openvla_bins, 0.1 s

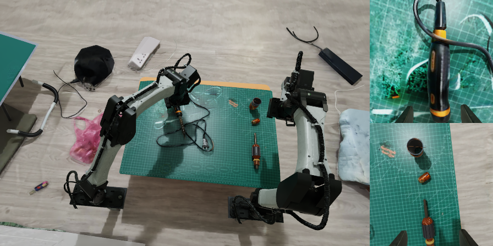R 342 -38 848, 6 8 99, 98 19 -8, 54. L -40 -91 1026, -7 19 98, 97 -21 11, 49. Camera 942, 2 -46 -89

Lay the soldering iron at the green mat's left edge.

128 128 128 128 128 128 147 128 128 128 128 128 128 130
